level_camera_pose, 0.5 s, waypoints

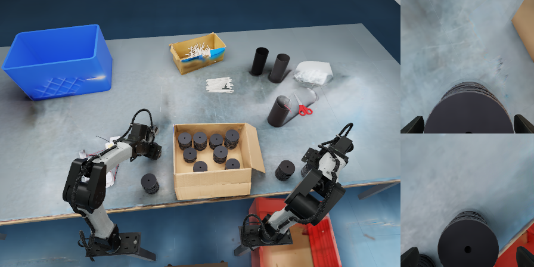R 521 887 415, 26 90 34, 77 1 -63, 94. L -240 937 521, 18 88 44, 92 0 -39, 85. Camera 996, 0 84 55, 100 0 0
R630722354526590534577501437094 L440734380518588544592500461085

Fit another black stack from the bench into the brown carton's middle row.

R630722353527591533577501437094 L440734381518588544592501461074
